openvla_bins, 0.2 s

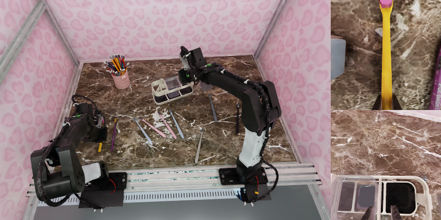R 89 -174 929, -30 -13 94, 92 -31 25, 19. L -311 138 893, 0 38 93, 100 -4 2, 11. Camera 847, -2 -53 -85

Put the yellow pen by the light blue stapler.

124 130 129 130 127 128 54 128 130 131 128 128 128 0
